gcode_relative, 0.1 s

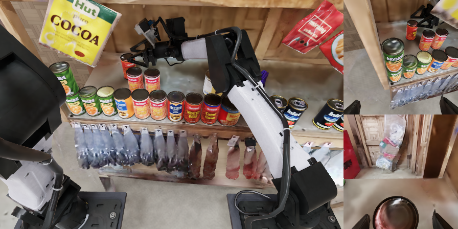R 536 171 94, 3 99 -17, 100 -3 -2, 67. L 203 355 222, 84 -26 -48, -29 -96 1, 86. Camera -129 12 494, 67 1 -74, 2 -100 0

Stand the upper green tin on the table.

T1 G91 G1 X1.1 Y-3.2 Z-6.6 A-0.5 B1.3 C0.6 S67.7
T2 G91 G1 X0.0 Y0.0 Z0.0 A0.0 B0.0 C0.0 S85.9
